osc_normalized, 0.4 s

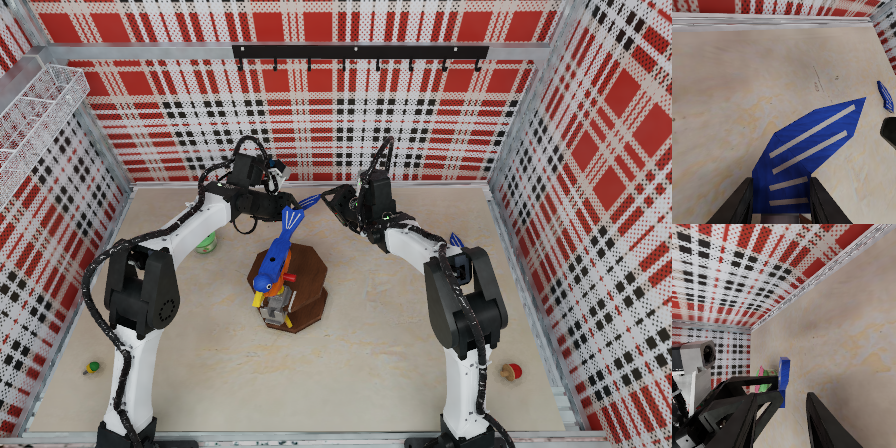R 529 -55 177, 66 64 -40, -4 -50 -87, 36. L 529 35 137, 42 -59 -69, -38 -81 45, 37. Camera -124 -61 876, 64 -1 -77, -1 -100 1

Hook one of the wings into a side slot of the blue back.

[0.000, 0.000, 0.000, 0.000, 0.000, 0.000, 0.23, 0.004, 0.003, 0.000, 0.001, -0.008, 0.003, 1.00]
